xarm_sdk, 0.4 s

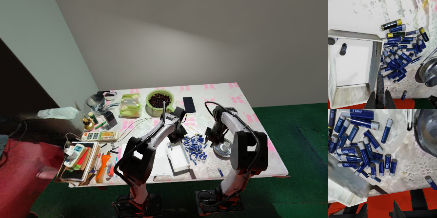R 275 -190 127, -13 23 -96, -49 -86 -14, 28. L 305 -30 144, 11 -30 -95, 37 -87 32, 10. Camera -110 64 904, 65 -1 -76, -5 -100 -3
right.set_servo_cartesian([274.6, -190.0, 127.2, -171.6, 13.0, -27.6])
right.set_gripper_position(263)
left.set_servo_cartesian([305.2, -29.6, 143.9, 161.5, 1.0, 22.9])
left.set_gripper_position(93)

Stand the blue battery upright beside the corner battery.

right.set_servo_cartesian([170.1, -246.0, 87.8, -177.5, -7.9, 6.6])
right.set_gripper_position(266)
left.set_servo_cartesian([329.9, -15.7, 136.1, 178.5, -1.0, 11.6])
left.set_gripper_position(28)
